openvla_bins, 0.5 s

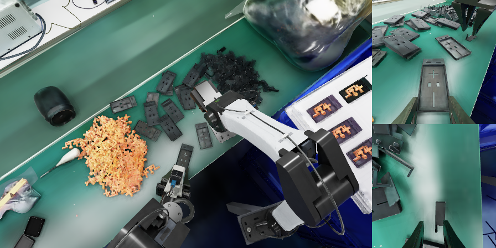R 118 11 780, 18 16 97, 46 86 -22, 27. L -17 147 757, 26 -74 62, 96 26 -9, 41. Camera 779, 0 -28 -96

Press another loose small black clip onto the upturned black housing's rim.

129 129 129 127 128 129 71 128 128 128 128 128 128 83
